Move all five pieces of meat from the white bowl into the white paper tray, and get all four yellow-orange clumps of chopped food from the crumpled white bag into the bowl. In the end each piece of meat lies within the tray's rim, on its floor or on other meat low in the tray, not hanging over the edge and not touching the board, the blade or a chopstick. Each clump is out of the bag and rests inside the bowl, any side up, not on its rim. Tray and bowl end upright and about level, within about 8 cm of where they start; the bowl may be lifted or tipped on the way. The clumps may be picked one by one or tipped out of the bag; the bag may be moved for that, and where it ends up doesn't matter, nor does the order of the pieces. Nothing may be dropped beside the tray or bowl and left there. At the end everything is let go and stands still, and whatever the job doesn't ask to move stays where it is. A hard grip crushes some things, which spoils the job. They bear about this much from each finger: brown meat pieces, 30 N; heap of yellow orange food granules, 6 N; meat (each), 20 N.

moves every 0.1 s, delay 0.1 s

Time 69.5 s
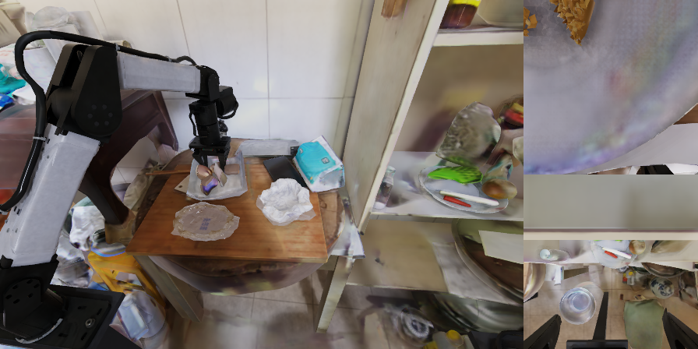C539 R617527326505589545599500489092 L457599375502600491600497492047

L500500502
hold
hold
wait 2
L499500501500500500495
L499499501500500500495
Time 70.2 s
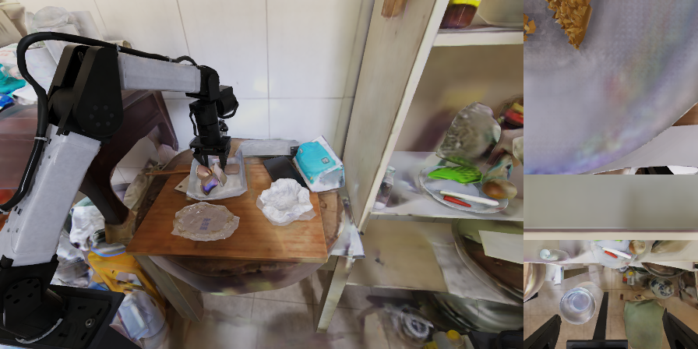C539 R617527326505589545599500489092 L457599376503600491600496492046

L499500500500500500495
L499500500500500500495
L499500499500500500495
L499500500500500500495
L499500499500500500495
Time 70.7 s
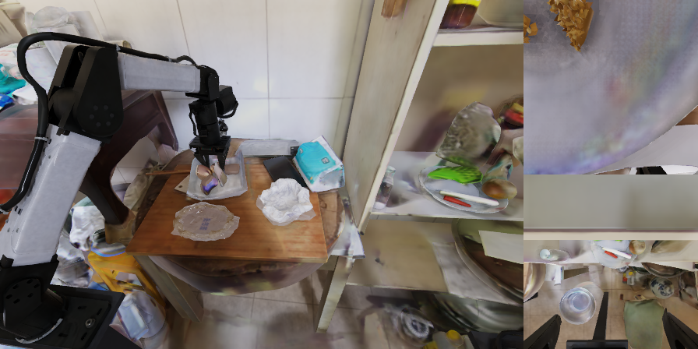C539 R617527326505589545599500489092 L457599376503599491600496492039

L499500499500500500495
L499500499500500501508
L499500498
hold
hold
